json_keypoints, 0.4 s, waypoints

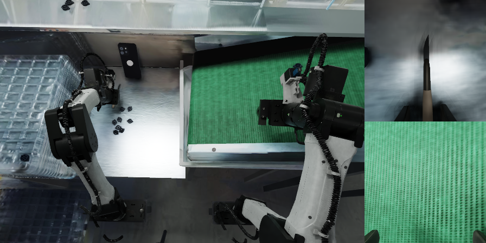R 276 -277 312, 49 0 -87, -1 -100 -1, 94. L 488 319 15, 49 -6 -87, -11 -99 0, 31. Camera 7 -5 843, 40 0 -92, 2 -100 1
{"right": {"points": [217.4, -277.6, 416.4, 276.4, -220.0, 312.2, 275.1, -334.0, 310.9]}, "left": {"points": [429.2, 326.0, 119.9, 485.0, 293.7, 15.5, 490.6, 344.3, 15.3]}}

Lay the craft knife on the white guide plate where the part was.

{"right": {"points": [217.3, -277.5, 416.5, 276.4, -220.0, 312.4, 275.0, -334.0, 311.0]}, "left": {"points": [428.0, 325.5, 121.4, 483.2, 293.7, 16.5, 488.7, 345.0, 16.5]}}
